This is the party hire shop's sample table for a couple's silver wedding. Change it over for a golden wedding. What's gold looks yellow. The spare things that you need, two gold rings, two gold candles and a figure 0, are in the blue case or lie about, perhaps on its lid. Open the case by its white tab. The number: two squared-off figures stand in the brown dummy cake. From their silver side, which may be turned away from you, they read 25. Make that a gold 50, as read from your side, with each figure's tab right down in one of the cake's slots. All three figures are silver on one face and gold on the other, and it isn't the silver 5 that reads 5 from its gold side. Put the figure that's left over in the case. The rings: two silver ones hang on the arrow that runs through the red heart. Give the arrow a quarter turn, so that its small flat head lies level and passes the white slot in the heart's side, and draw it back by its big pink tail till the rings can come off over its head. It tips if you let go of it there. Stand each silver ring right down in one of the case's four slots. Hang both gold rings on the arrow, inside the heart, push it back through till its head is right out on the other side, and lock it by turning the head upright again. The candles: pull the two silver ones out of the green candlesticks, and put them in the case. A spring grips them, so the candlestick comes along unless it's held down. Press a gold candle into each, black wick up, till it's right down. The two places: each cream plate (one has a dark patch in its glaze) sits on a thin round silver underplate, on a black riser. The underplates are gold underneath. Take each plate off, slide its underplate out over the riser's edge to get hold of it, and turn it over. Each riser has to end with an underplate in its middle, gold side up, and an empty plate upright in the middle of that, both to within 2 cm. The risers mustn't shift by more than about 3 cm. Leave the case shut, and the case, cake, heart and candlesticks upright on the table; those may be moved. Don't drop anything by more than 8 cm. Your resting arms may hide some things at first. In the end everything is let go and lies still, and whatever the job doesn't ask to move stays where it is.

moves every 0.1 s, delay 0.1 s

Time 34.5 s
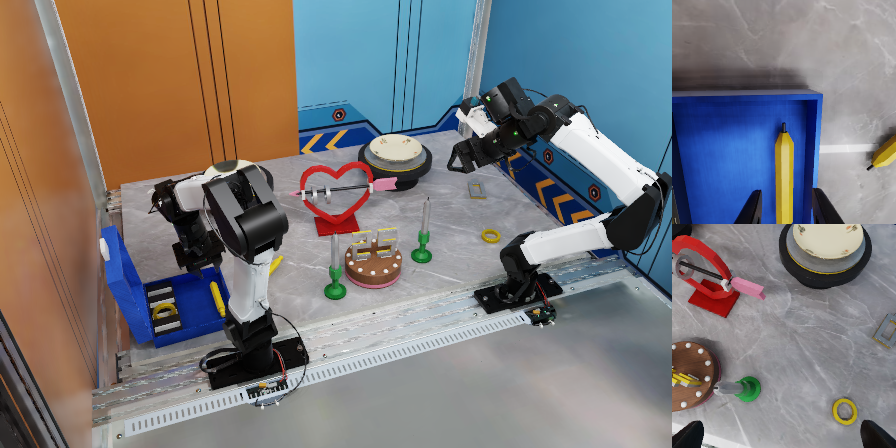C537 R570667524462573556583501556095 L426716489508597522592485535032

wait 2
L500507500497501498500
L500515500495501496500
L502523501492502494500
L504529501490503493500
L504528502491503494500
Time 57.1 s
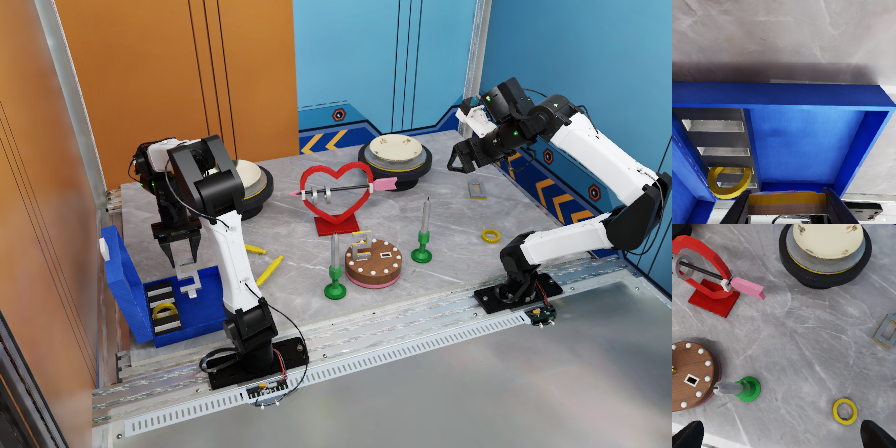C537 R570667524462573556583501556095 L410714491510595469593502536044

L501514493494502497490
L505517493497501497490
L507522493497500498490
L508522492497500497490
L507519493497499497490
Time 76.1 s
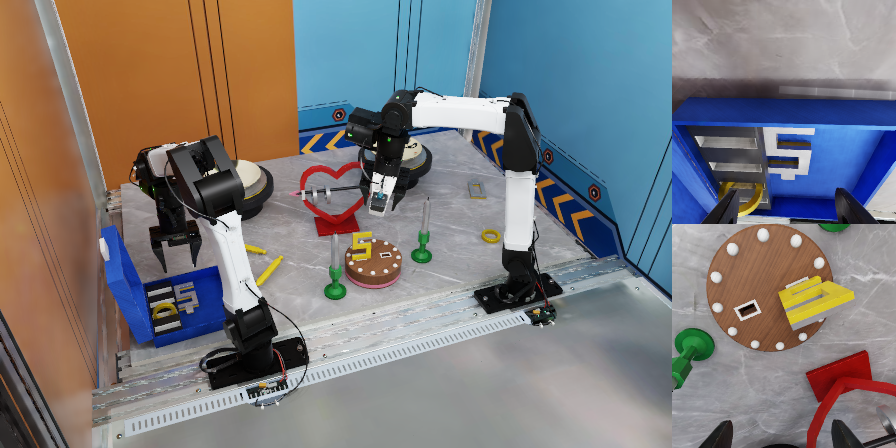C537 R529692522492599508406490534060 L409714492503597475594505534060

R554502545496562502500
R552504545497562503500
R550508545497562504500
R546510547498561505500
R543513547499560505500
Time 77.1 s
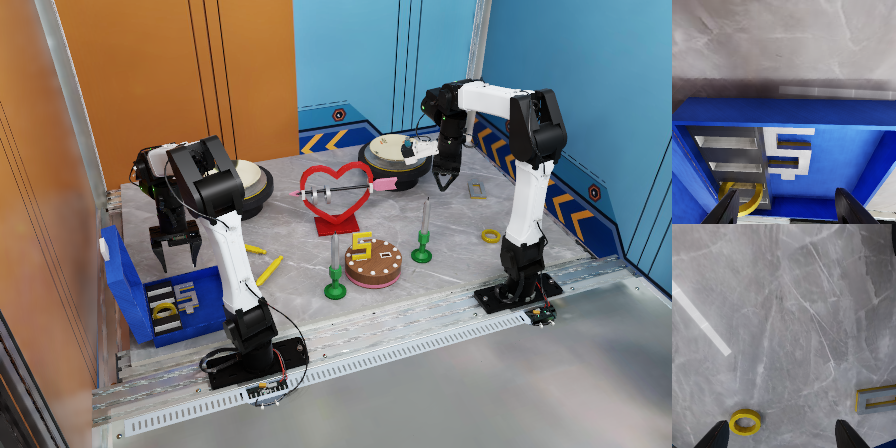C537 R574705560501600505540495592064 L409714492503597475594505534060

R539525551501559506500
R538521554503559506500
R538516558505560506500
R540514560506561506500
R537512554505557506500
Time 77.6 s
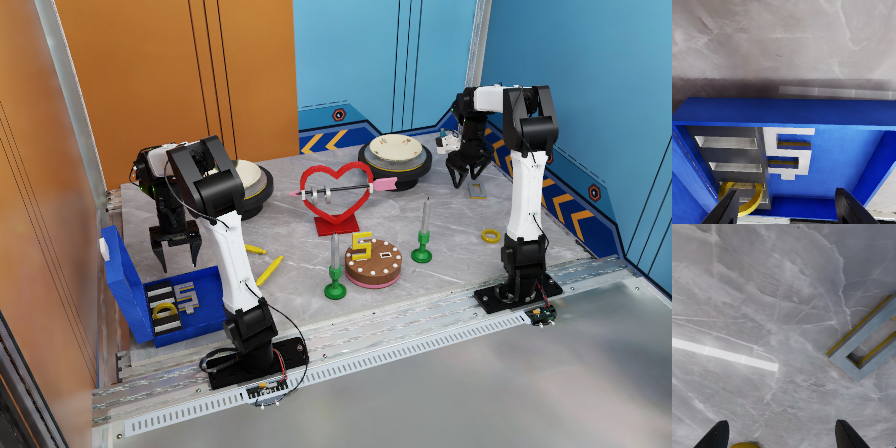C537 R590714577501600504588497547064 L409714492503597475594505534060

R534510549505552505500
R524506537504541504500
R516503528504532503500
R507500517503520503500
R502499510502512502500
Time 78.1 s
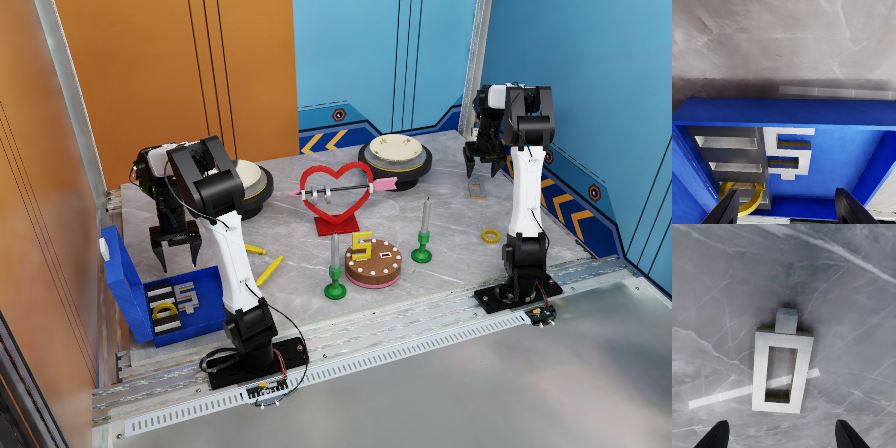C537 R601718590501600506600499500064 L409714492503597475594505534060

R500499507502507501500
R499499506502505501500
R500500506501504501500
R500499506501503501500
R500500506502503501500
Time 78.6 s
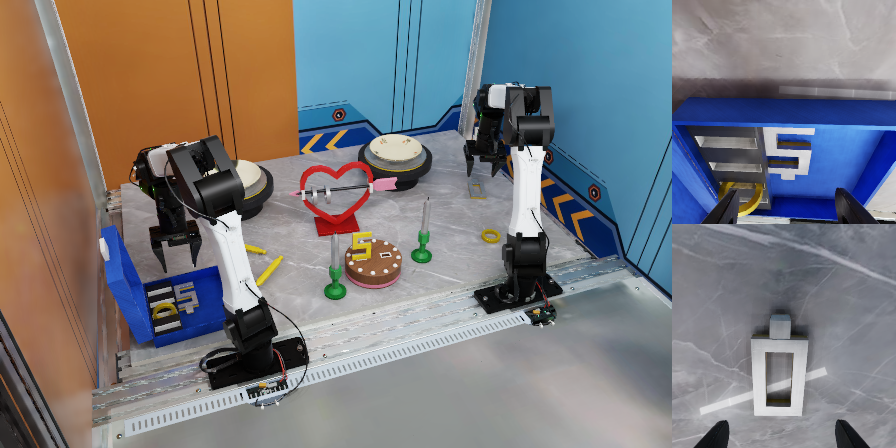C537 R601718590501600507600499496064 L409714492503597475594505534060

R500499506501502501500
R500500506
R499500506
R499500505
R499500505
R500500505
R499500505
R499500505
R499500505
R500500505
R500500505
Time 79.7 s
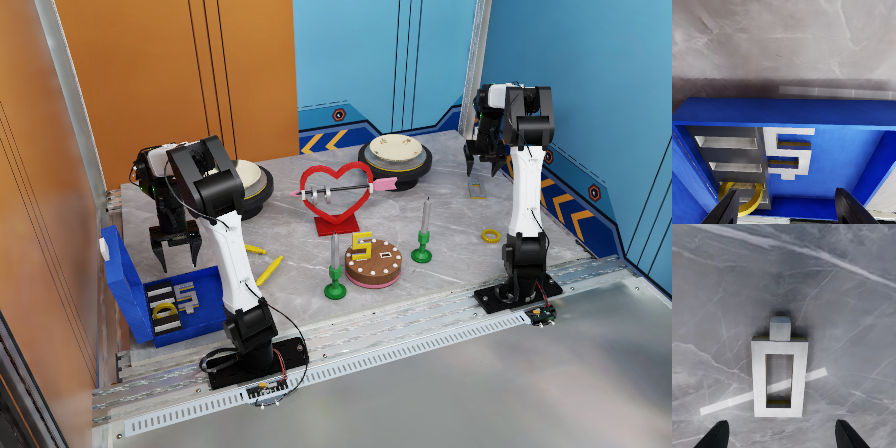C537 R601718591501600507600499496064 L409714492503597475594505534060

R499500504
R499499503
R499499503
R499499503
R499499503
R499499503
R500500503
R500500502
hold
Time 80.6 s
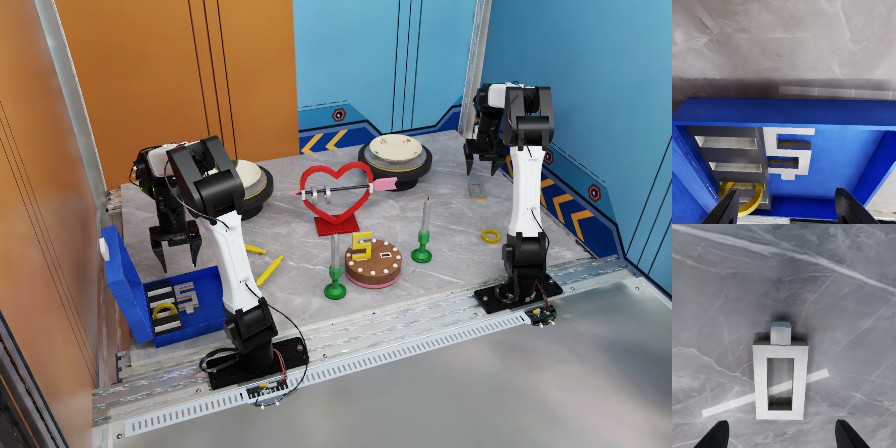C537 R601717592500600507600500495064 L409714492503597475594505534060

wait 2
R499508501499501501500
R499515502498501501500
R499523502496501501500
R500526502496501501500
R500524503496501500500
R500521503497500500500
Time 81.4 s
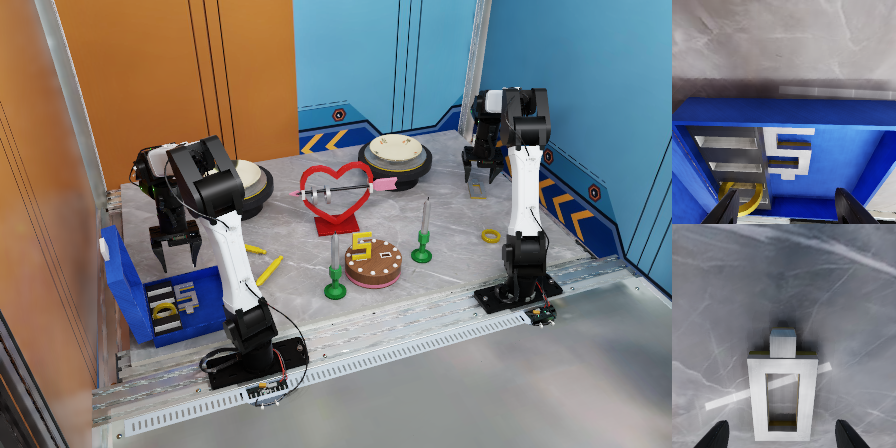C537 R600726591499600500600501494065 L409714492503597475594505534060

R501515504
R501511503499500500500
R501505504
R501502504
R501501502
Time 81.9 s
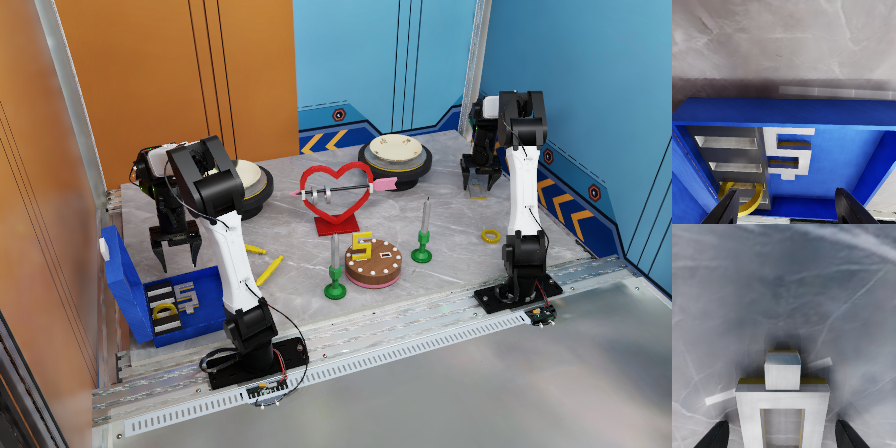C537 R600730592499600498600501494065 L409714492503597475594505534060

R501500501
hold
R501500501501500500460 L520489502502516502500
R501501501501500500460 L540478505504532505500
R501501501501500500460 L557467506506546507500
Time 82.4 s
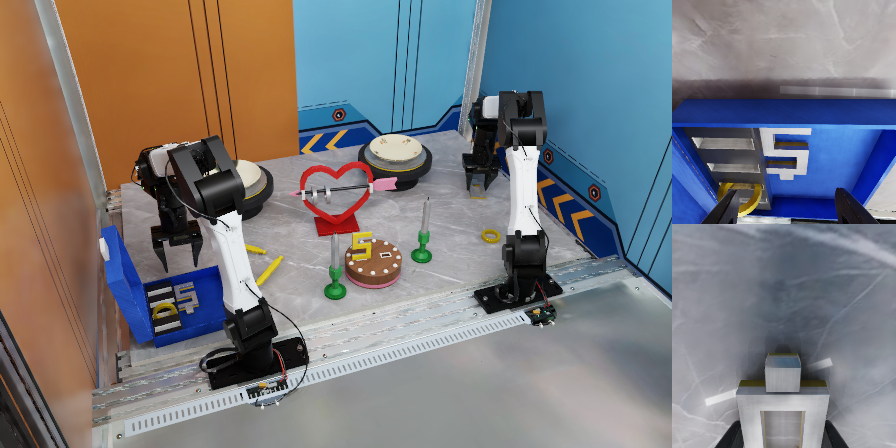C537 R600730592499600498600500494043 L414714493501597475597505523060

R501501501500500500460 L559458506509550509500
R501501500500500500460 L555458503509550509500
R500501500500500500460 L553463499506549509500
R498486498 L553466498504548510495
R496472495499500502490 L553467498504548511495
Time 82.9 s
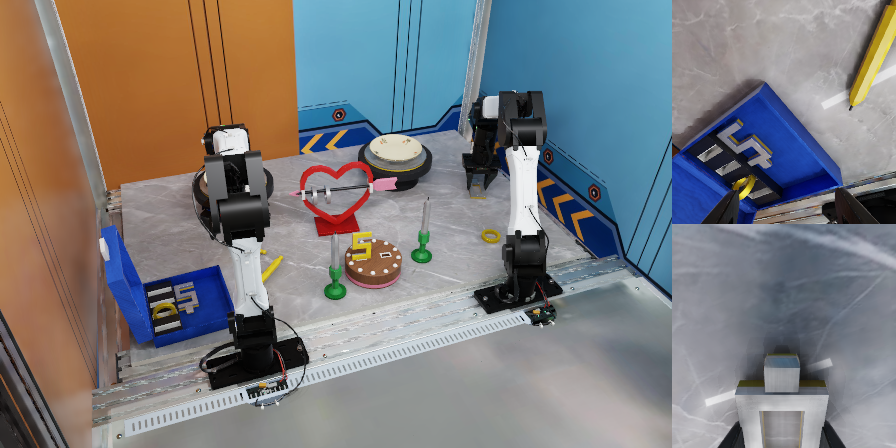C537 R600730592499600498600500494043 L442697498479598497589517457058

R481462480496500507490 L553465499505547511492
R466457465493500512490 L551462501507546511495
R455454450490500516490 L550459504509545512493
R447450444489499518490 L550458506510545512495
R445451441488499519490 L550458506511544512493
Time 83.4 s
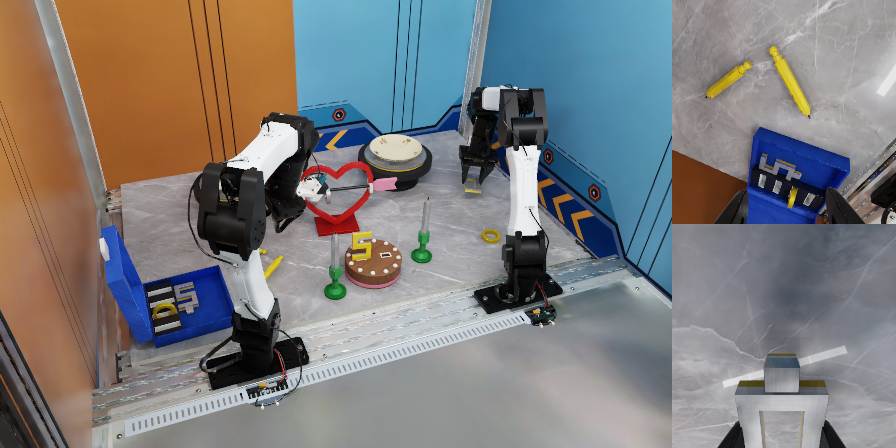C537 R590718583487599491599513493043 L469684499473594521540530414046

R446454439487500519490 L550458507512544512495
R447456438486500520490 L550459509512543512493
R447456438486500520490 L551460511513543513500
R447454439486500520490 L553461512513542513500
R447454438486500520490 L554461513515542512500
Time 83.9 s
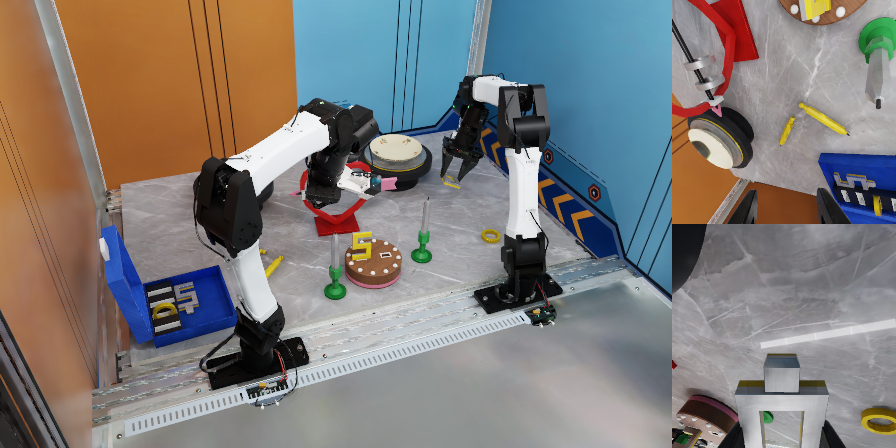C537 R570703565466591478594533491043 L494669500483587547481544412037

R448453438486501521490 L556459514516542511500
R448454438485501521490 L558458515517542510500
R449453439485501521490 L554461515517537509500
R449453440485501521490 L548466514516532507500
R449453439485501521490 L536473512514524505500
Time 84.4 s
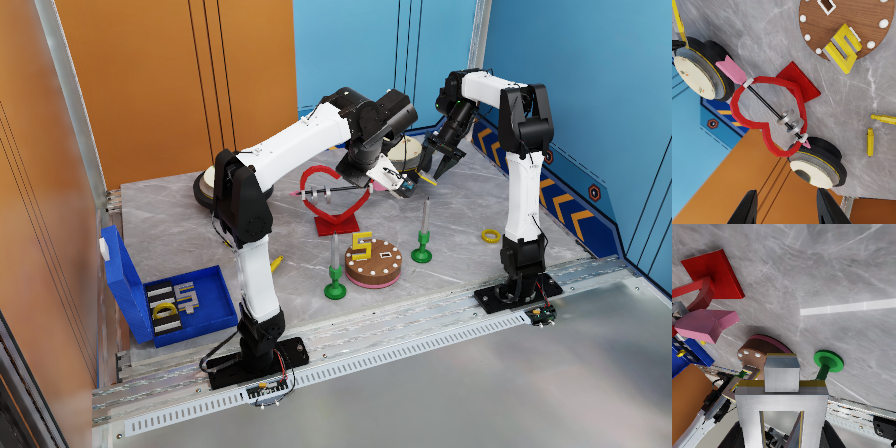C537 R550689546447577465584552486043 L516657501503577563435550442037

R450452440485502521490 L528476511512518503500
R450451442485502522490 L521480510509512500500
R450451445485502523490 L516482509508508499500
R454455452486502521490 L512486507506505498500
R459458459488502520490 L509489505505503497500
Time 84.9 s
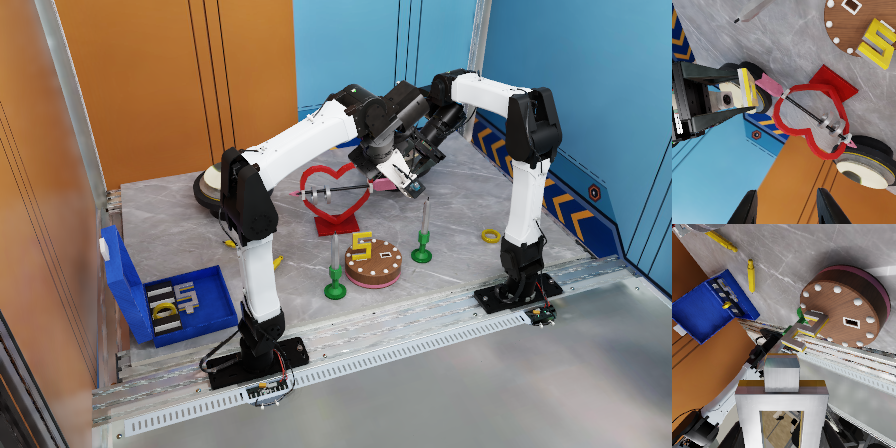C537 R530674526433558454572565477043 L522653502510573567424549457037

R469466470491502516490 L507490505505501496500
R478472479493502514490 L506490505504501496500
R485478486495502511490 L505490505504500496500
R490482489497501509490 L505491505504500496500
R494485491499500508490 L505491504504500496500
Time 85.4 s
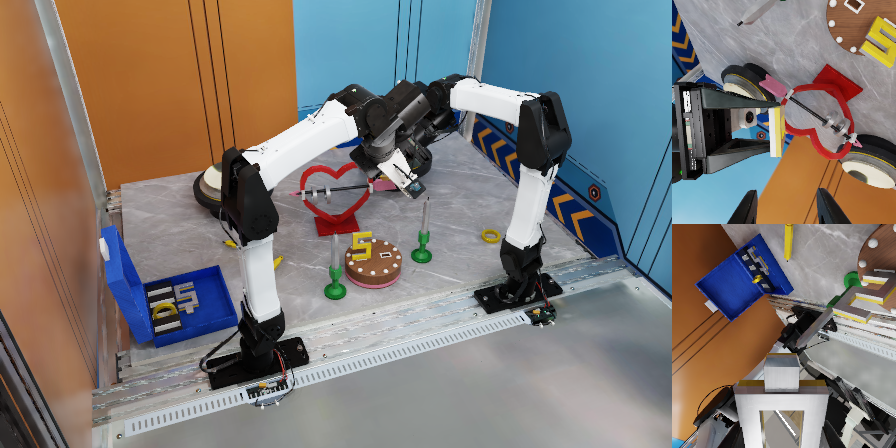C537 R522668519426546451564569468043 L523653502510573568423549459037

R497486491500499508490 L505491504504500496500
R499488491500498507490 L505491505504500496500
R500489491501498506490 L505491505504500496500
R500489491501498506490 L505491505504500496500
R500489491502498506490 L505491505504500496500
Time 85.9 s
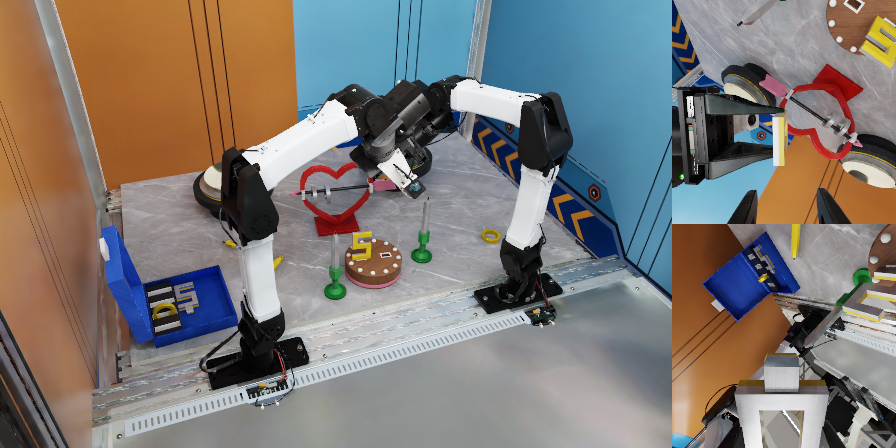C537 R521667519425545451563570466043 L523653502510573568423549459037

R501489491502497506490 L505491504504500496500
R501489491502497506490 L504492504503499496500
R501489491502497506490 L503492503503499496500
R501489491502497506490 L503493503503499497500
R501489491502497506490 L503493503503499497500
R501489491502497506490 L503493503503499497500
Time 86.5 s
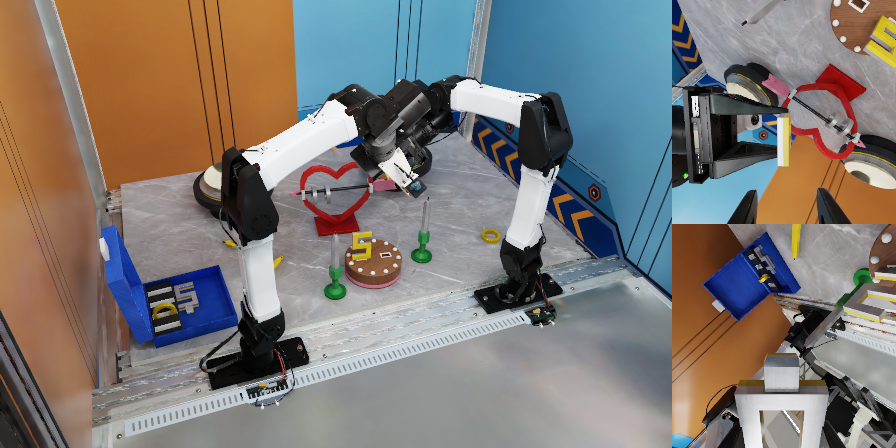C537 R521666519425544451563570466043 L523652503511572568423550460037

R501490492502498506490 L503493503503499496500
R501493494501498504490 L503493503503499496500
R500497497 L502494503502499497500
L501494502502500497500
L501495502502500497500
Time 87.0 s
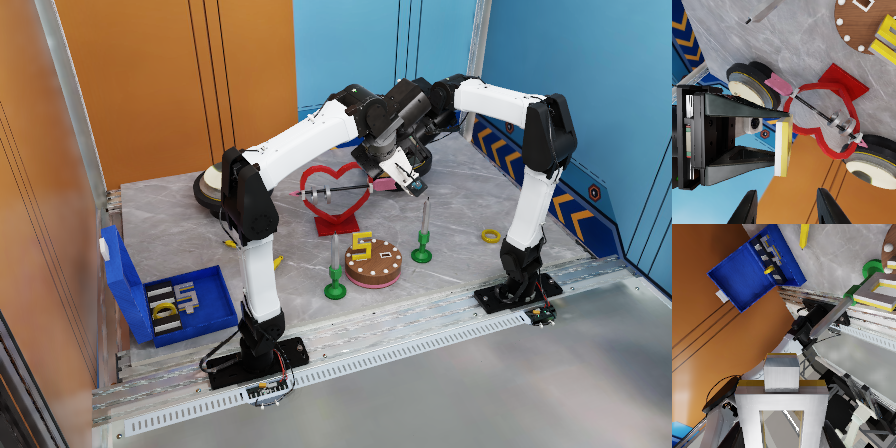C537 R521664517424542451560573468043 L524652503512571569424551460037

L501495501
L501495501
L501496500
L500496500
R500502501 L500496500
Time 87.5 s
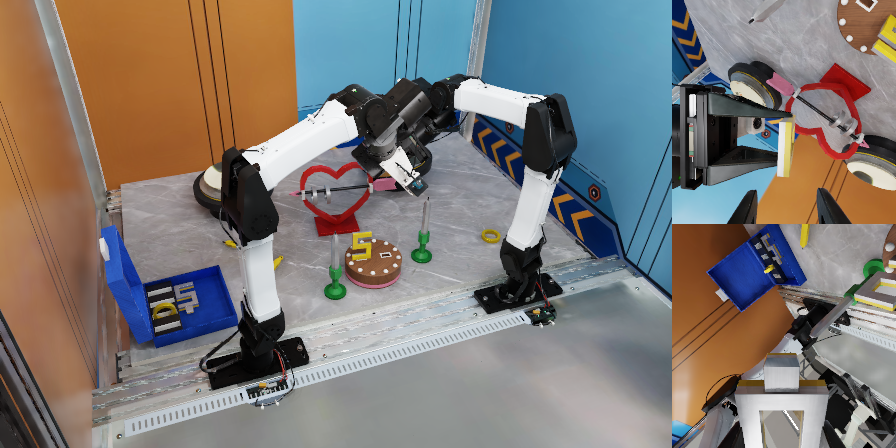C537 R521663517424541450560573468043 L524652503512571569424552460037

L500496501
R500502501 L500496501
R500502501 L500496501
R500502501 L503503507500498502500
R500502501 L505511514499496505500
R500502501 L505518519498495507500
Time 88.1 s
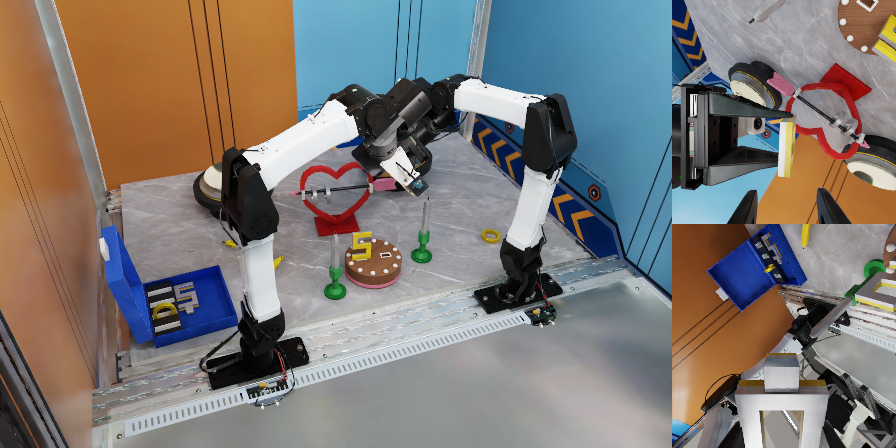C537 R521663517424541450560574469043 L525652504511571570424551460037

L501523521497494508500
L496517517497494506500
R500502501 L495510513499495503500
L496503507500497501500
L496500504
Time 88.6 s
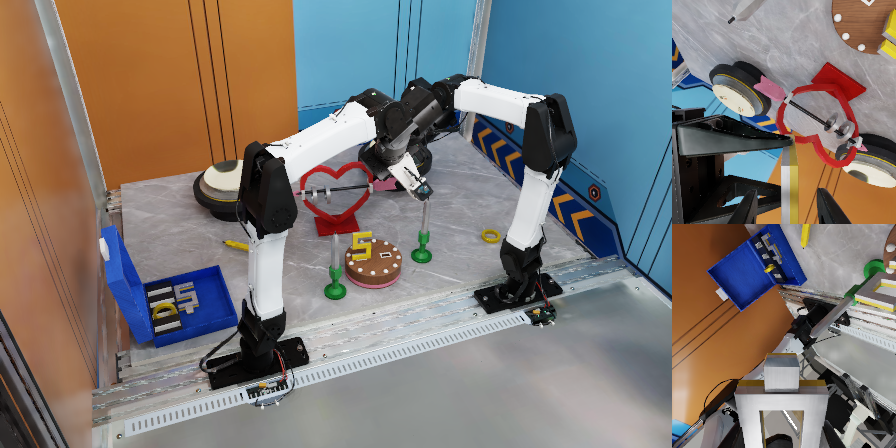C537 R521664517424541450560573469043 L526659510503574567422544455037

L497500503
L497500503
L497500503
L497500503
L497500503
L498500502
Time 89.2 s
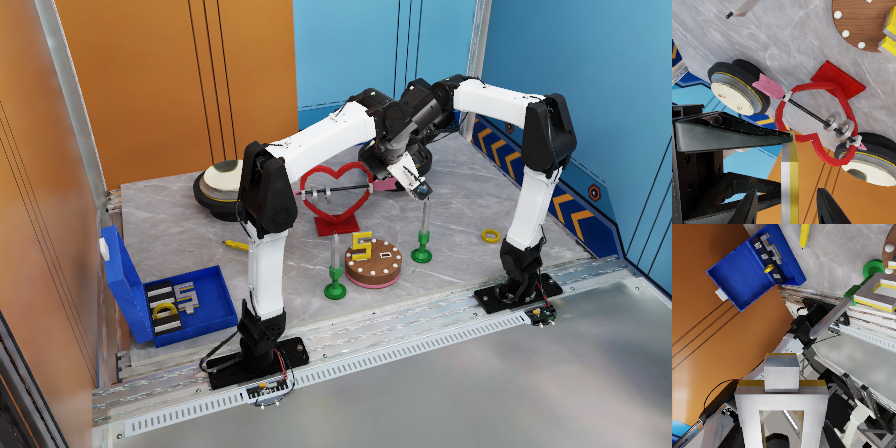C537 R521664517424541450560573468043 L526659511502574568423544454037

hold
hold
L500501501500499500463
L500501500500499500463
L500501500500500500486
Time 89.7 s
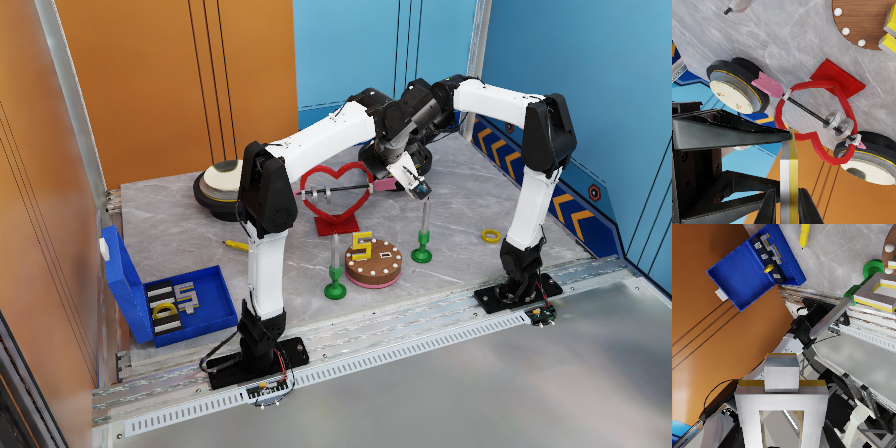C537 R521664517424541450560573468043 L525659511501574567423543454010

L501500501500500500491
L501500501500500500491
L501500501500500500491
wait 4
R500500500500500500522
R500500500500500500522
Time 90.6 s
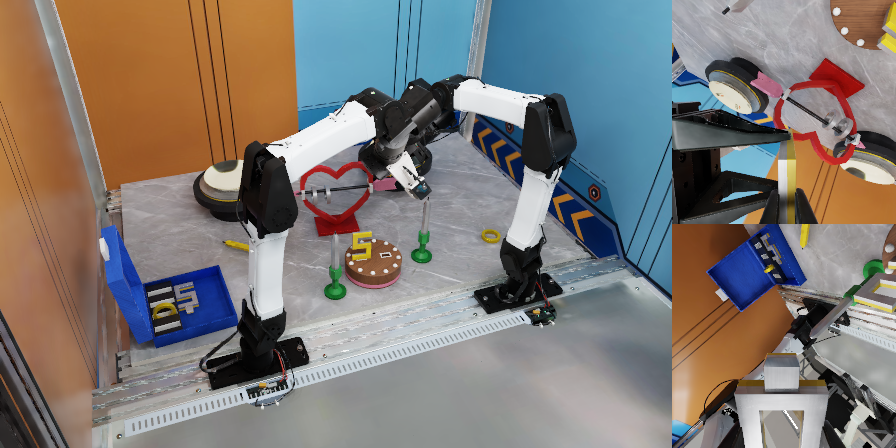C537 R521664517424541450560573468044 L525659511501574567423543454010

R500500500500500500520
hold
L500497499
L500497499
L500497499
L500497499
R517492511502500500500 L500497499
R535483523 L500497499
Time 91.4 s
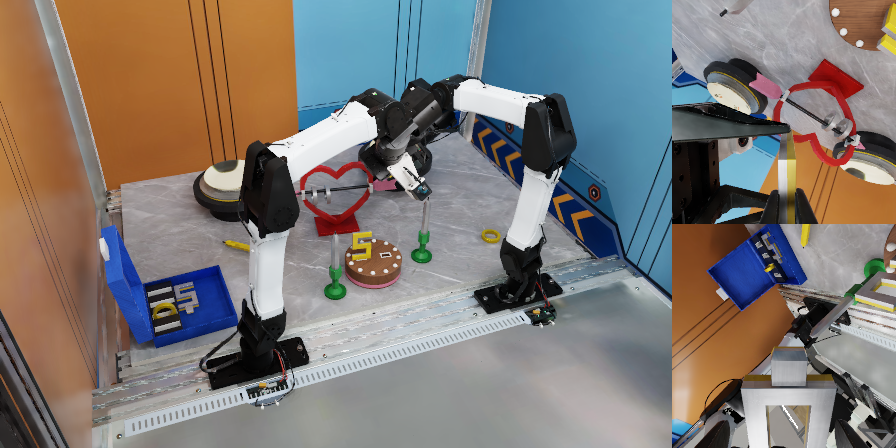C537 R522664517424541450560574469064 L526660511500574567422542454010

R543487525513500498500 L501508497493493488491
R543496516524497497500 L503520496486485477491
R541508502531494493500 L504530494479479469491
R540510503537493491500 L506537490475476465491
R542512507539495490500 L508537486472474463491
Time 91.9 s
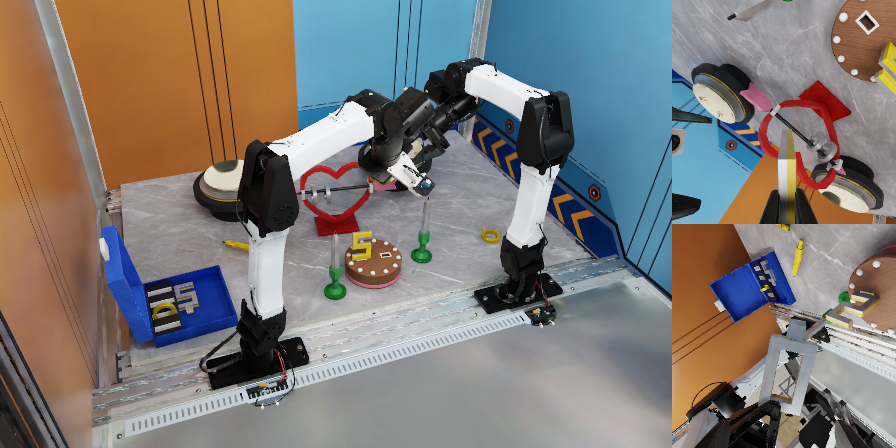C537 R536662526424553462561578487064 L525668512506583556442548434010

R542515512539496488500 L511533485472472461491
R541518515538496486500 L513531485471471461491
R539517518538497486500 L515530485470471461491
R538516521537497485500 L516527485470473464491
R538514522537498484500 L516523486472474466491
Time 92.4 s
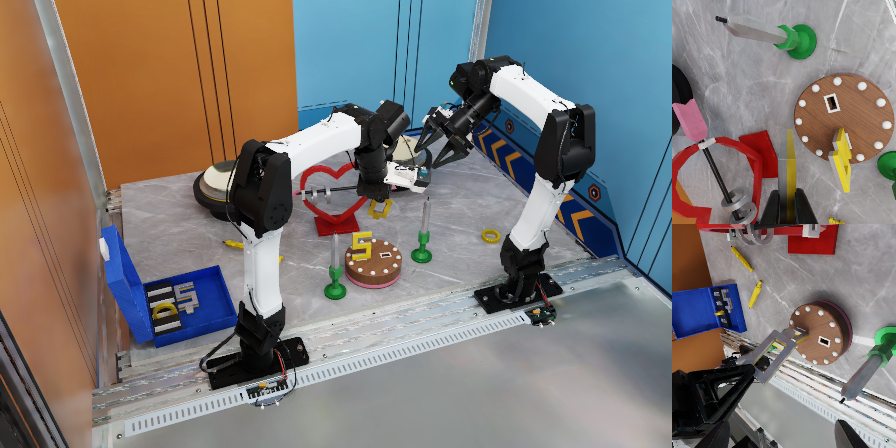C537 R552668529435575489572566522064 L525684510526592529496531405010

R538512524537498483500 L517521489476480474491
R538512524536499482500 L516522491480486482491
R538511525535500481500 L513518494485492489491
R538510527534500481500 L509521494488496494491
R539508528533501480500 L504523494489498498491
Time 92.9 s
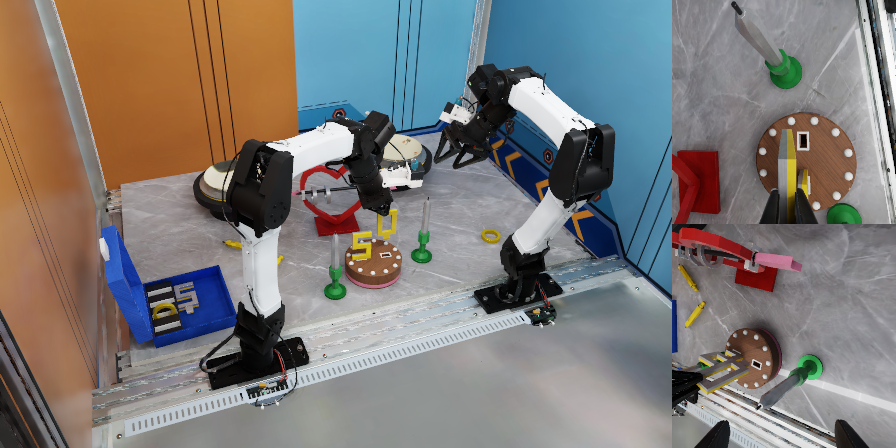C537 R563674533449585515581541542064 L527690510537591519515515402010

R539507529532502479500 L502521493491499499491
R534504527529503481500 L502516493492500499491
R530501526526503482500 L502513493493500499491
R524498523521503486500 L502512493494501499491
R519496521517503489500 L501511493494501499491
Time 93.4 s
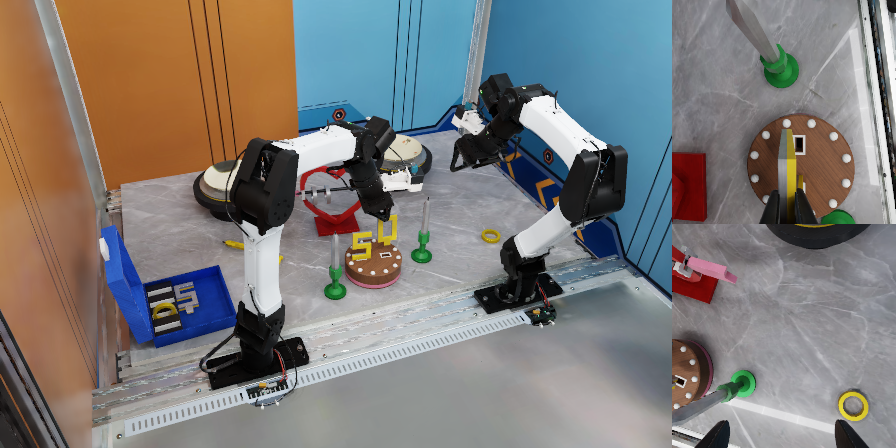C537 R575679538467586539586510550064 L527693510536592516516511402010

R513494516513503493500 L501510493495501499491
R509493513510503495500 L501510493495501499491
R507492511508503497500 L502510492495501499491
R506493509507503498500 L501510492494501499491
R505493508506503498500 L501510492494501499491
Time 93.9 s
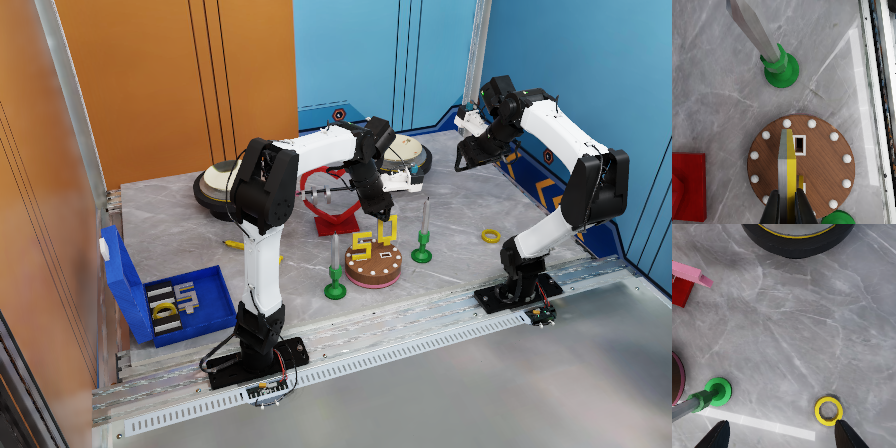C537 R576680540470585543586505550064 L527693510536592517517511402010

R505493508506503498500 L501510492494501499491
R505493508506502498500 L501510492495501499491
R505493508506503499500 L501510492495501499491
R504493508506502499500 L501508493495501499491
R504493508506502499500 L502506495496501499491
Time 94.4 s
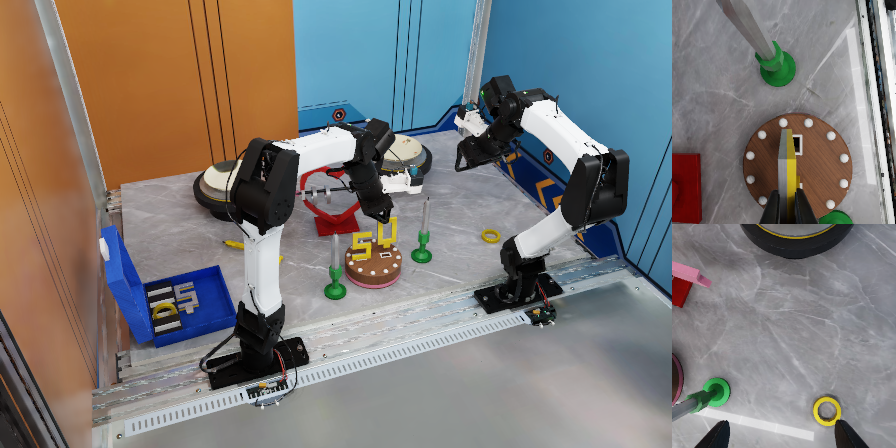C537 R576680540471585543586504550064 L527694510536592515516510402010

R504493507506502499500 L502505496496501499491
R504493507506502499500 L502505496497501499491
R504493507506503499500 L501505496497501499491
R504493507506503499500 L501504496497501499491
R504493507506503499500 L501504496497501499491
R504493507506503499500 L502504496497501499491
R504494507505503499500 L502504496497501499491
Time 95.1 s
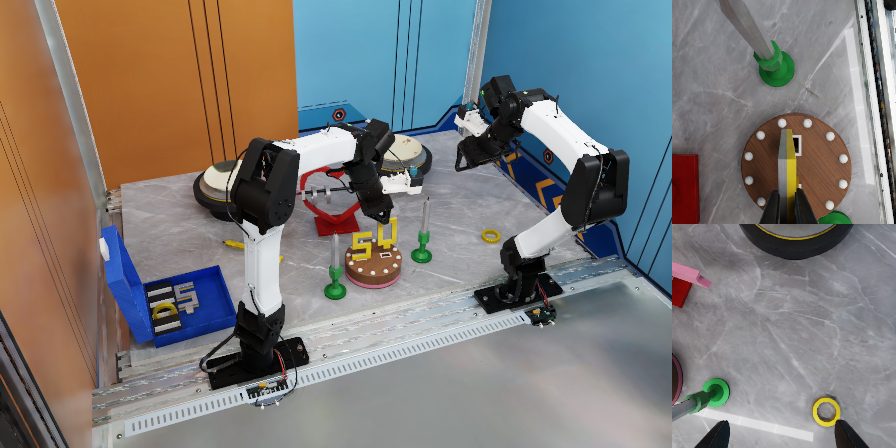C537 R577679540471585544587503550064 L527694510537592514516509402010

R504494506505502499500 L502504496497501499491
R503495506504502499500 L502504496497501499491
R503496505504502499500 L502504496497501499491
R502496505504502499500 L501504496
R503496505503502500500 L500503497
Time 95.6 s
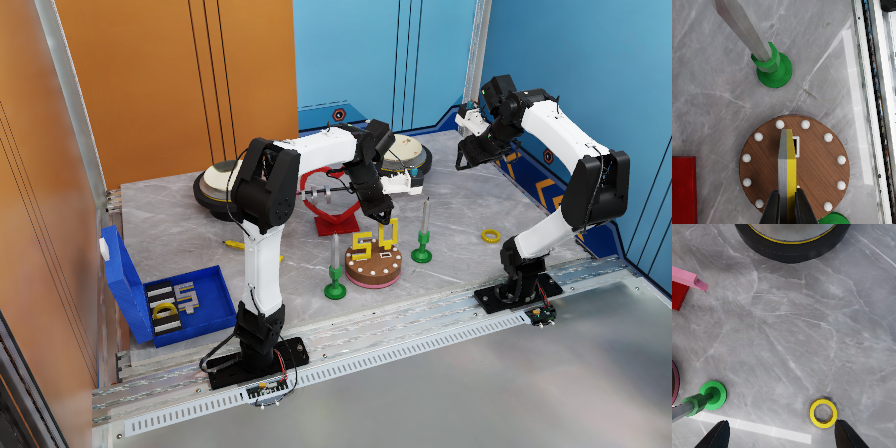C537 R577679541472585545587502550064 L528695509537592513516507402010

R503495505503502500500 L499503497
R502495505503502500500 L499503498
R501495504503501500500 L499503498
R501496504503501500500 L499502498
R501495504503501500500 L499502498
R501496504503501500500 L498503497
R501496504503501500500 L496504496499500501491
R501496504503501500500 L496505497
R501496504503501500500 L498505498499500501491
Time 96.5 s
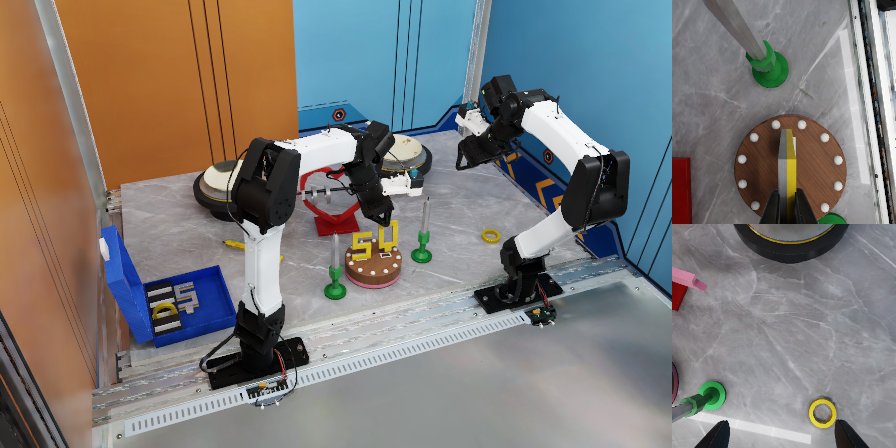C537 R577679541472585545587502549064 L527696508537592511516506401010

R501496504503501500500 L499506500498500502491
R501496504503501500500 L500510501497500502491
R502497503 L501512501497500503491
R502498502 L501510501498500502491
R502499501 L501506501
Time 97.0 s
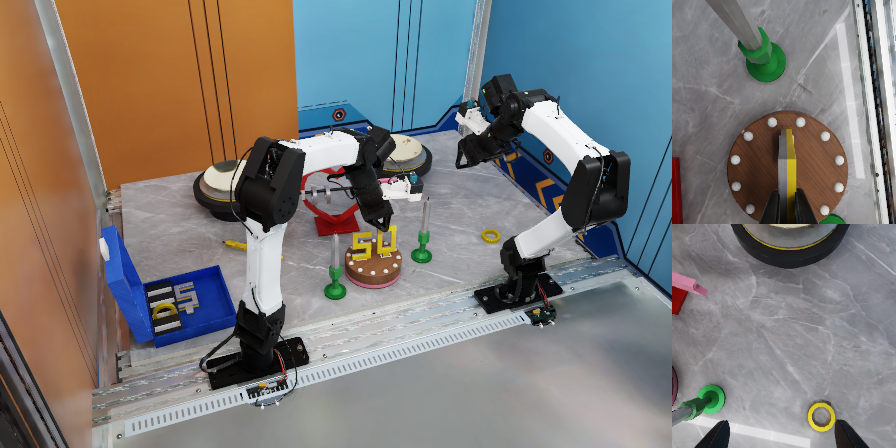C537 R577678542472583547587502549064 L527700509534594508516503401010

R502499501 L502505502499500501491
L502507502498500502491
L502508502
L502503502
L501503501
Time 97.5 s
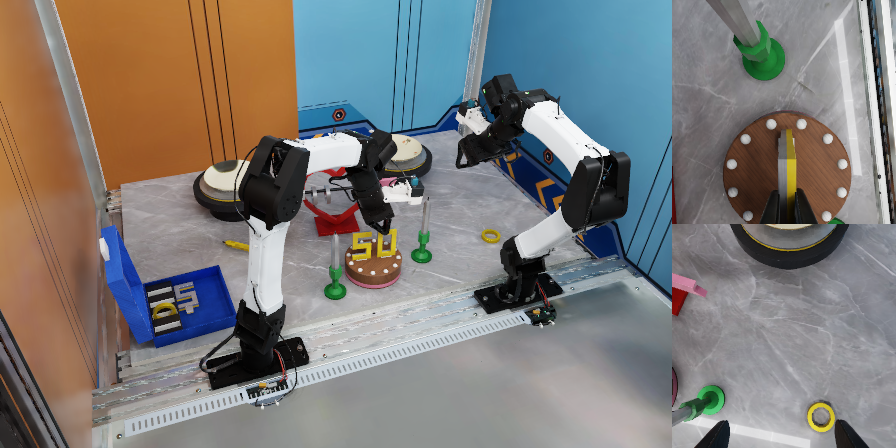C537 R577678542472583547587502549064 L528702509533594507516502401010

L501503501
L501503501
L501503501
L501503501
L501503501
L501502501
